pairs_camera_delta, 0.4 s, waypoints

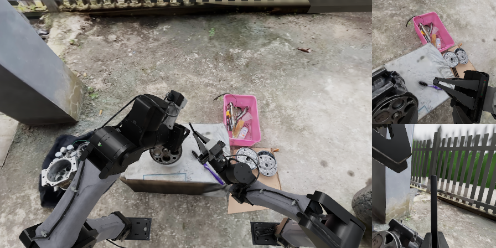R 36 38 635, -64 -76 11, 77 -62 13, 7. L -14 17 557, 53 -9 84, 80 38 -47, 40. Camera 1106, -2 -45 -89

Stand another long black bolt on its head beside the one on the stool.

R: position x=+0 y=-2 z=-13 rotation rx=+1.5 ry=-1.1 rz=+0.0 grip=-7 | L: position x=+1 y=-7 z=-13 rotation rx=+2.4 ry=+1.8 rz=-0.9
